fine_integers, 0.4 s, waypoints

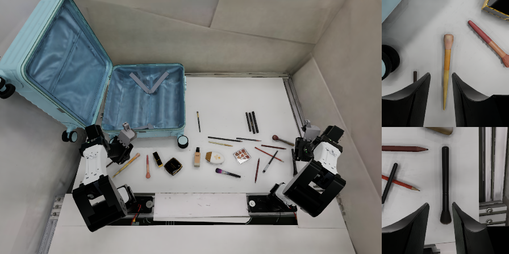R 194 -451 71, 43 -5 -90, -13 -99 -1, 34. L 209 341 76, 43 -36 -83, -67 -74 -2, 32. Camera -168 40 965, 51 0 -86, -1 -100 0
19355,-45144,7068,30395,-2009,6919,3437,20881,34122,7572,26409,-10318,8185,3183

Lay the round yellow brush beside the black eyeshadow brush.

18747,-45162,6231,30438,-2026,6666,3396,20257,33726,6704,26168,-10322,7875,3234
